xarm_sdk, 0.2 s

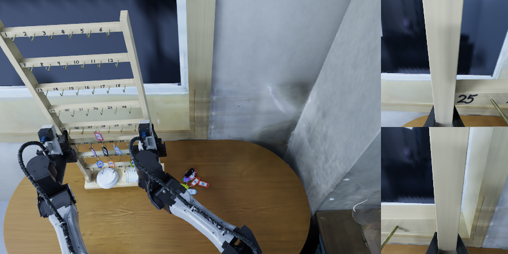R 472 143 405, 100 7 2, 7 -100 2, 14. L 454 412 400, 100 7 -1, 7 -100 0, 14. Camera -115 1 1210, 59 1 -81, 1 -100 -1
right.set_servo_cartesian([472.2, 143.1, 404.6, 37.7, -88.5, 146.1])
right.set_gripper_position(128)
left.set_servo_cartesian([454.3, 412.4, 400.0, 158.8, -89.4, 25.3])
left.set_gripper_position(131)

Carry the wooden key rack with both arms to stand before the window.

right.set_servo_cartesian([477.5, 153.8, 374.7, 136.9, -88.1, 44.5])
right.set_gripper_position(0)
left.set_servo_cartesian([466.8, 423.1, 374.6, 169.3, -88.8, 12.6])
left.set_gripper_position(0)
